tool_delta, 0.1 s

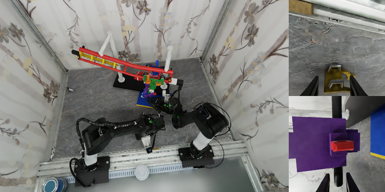R 17 834 455, -82 17 54, 16 99 -5, 25. L -31 923 264, -15 98 11, -95 -11 -30, 48. Camera 961, -2 86 51, 100 2 0

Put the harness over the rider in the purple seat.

R499499502500501500499 L500501497500500500500
